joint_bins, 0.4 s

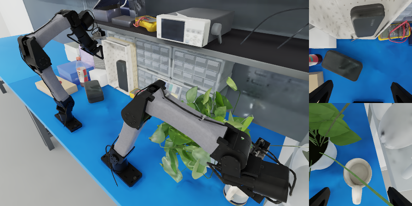R joints -81 113 99 -60 -40 -67, 175 -639 169, 68 -10 -73, -16 -99 -1, 92. L joints 11 77 99 -84 7 12, 281 267 311, 46 -2 -89, -4 -100 1, 92. Camera -250 -639 663, 62 54 -57, 66 -75 0

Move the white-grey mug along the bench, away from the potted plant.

128 128 128 128 128 128 255 128 128 128 128 128 128 255
